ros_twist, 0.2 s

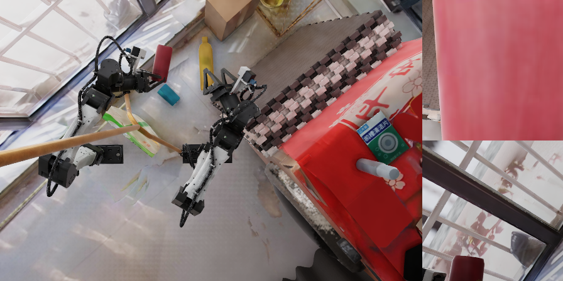R 299 -250 -245, 89 41 -19, 11 -60 -79, 93. L 289 -62 -332, 15 -92 -35, -25 -38 89, 46. Camera 158 -199 852, -7 -3 -100, 0 -100 3

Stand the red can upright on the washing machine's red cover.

right_twist: {linear: {x: 0.005, y: 0.008, z: -0.010}, angular: {x: 0.02, y: 0.01, z: 0.07}}
right_gripper: {position: 0.094}
left_twist: {linear: {x: 0.002, y: -0.074, z: -0.005}, angular: {x: -0.13, y: -0.16, z: -0.23}}
left_gripper: {position: 0.000}
